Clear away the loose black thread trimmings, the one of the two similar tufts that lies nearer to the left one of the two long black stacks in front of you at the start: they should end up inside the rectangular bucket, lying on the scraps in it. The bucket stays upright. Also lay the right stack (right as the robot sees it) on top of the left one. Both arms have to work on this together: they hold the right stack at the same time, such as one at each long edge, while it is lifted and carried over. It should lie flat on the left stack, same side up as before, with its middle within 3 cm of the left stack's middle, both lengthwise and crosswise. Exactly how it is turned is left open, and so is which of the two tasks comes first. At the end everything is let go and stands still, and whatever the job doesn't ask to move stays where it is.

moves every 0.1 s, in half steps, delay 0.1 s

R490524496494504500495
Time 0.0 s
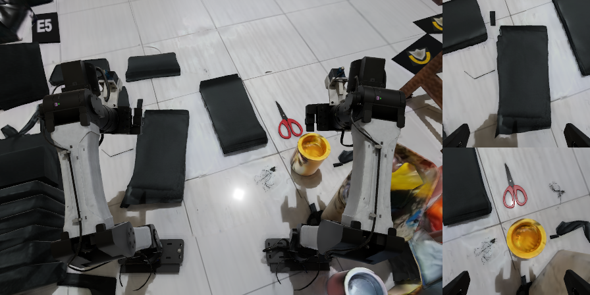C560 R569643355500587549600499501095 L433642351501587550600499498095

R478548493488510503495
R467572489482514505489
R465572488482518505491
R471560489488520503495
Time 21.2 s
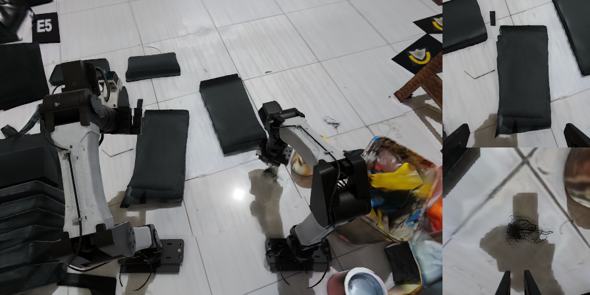C560 R541699348501600500591499459015 L433642351501587550600499498095

hold
R500498500500500500507
hold
hold
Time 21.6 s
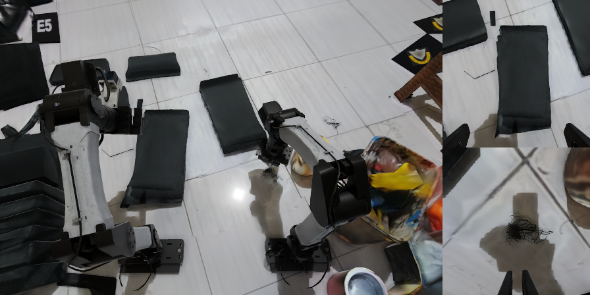C560 R541699348501600500591499459012 L433642351501587550600499498095

R500500500500500500507
hold
hold
R500500500500500500507
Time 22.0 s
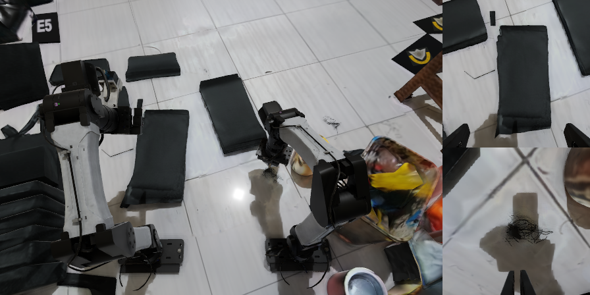C560 R541699348501600500591499459008 L433642351501587550600499498095

hold
hold
R500500500500500500507
hold
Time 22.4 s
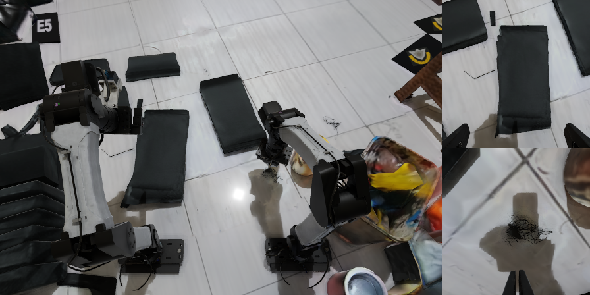C560 R541699348501600500591499459005 L433642351501587550600499498095

hold
R500500500500500500507
hold
hold
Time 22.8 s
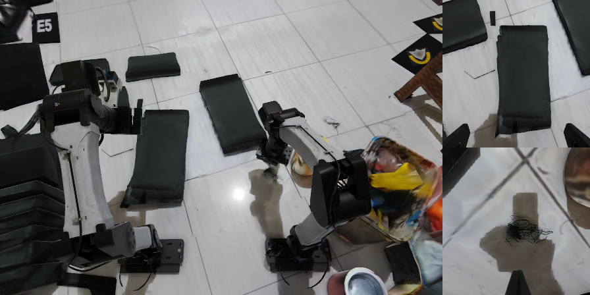C560 R541699348501600500591499459002 L433642351501587550600499498095

R500500500500500500507
hold
R502510506500496502540
R505520512500494504540
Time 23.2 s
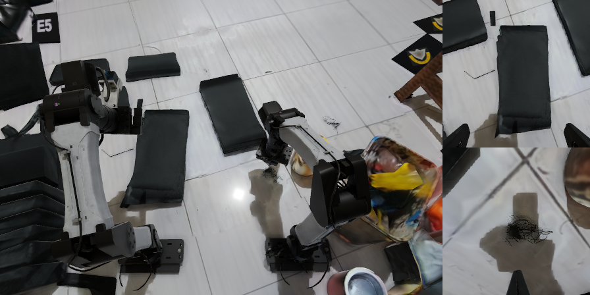C560 R541699348501600500591499459009 L433642351501587550600499498095

R505538512500494504540
R502554508500496504519
R500564504498496502510
R496560506
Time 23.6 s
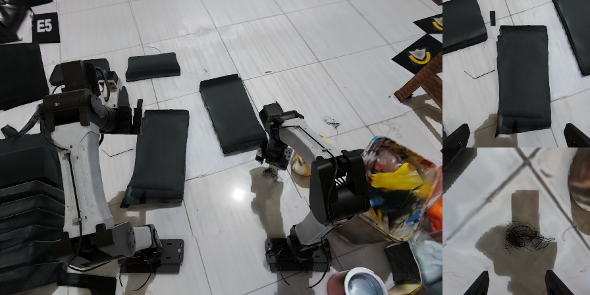C560 R541703349501600499592499461057 L433642351501587550600499498095

R496546510
R496538510504498504500
R496532508504498504500
R496532506
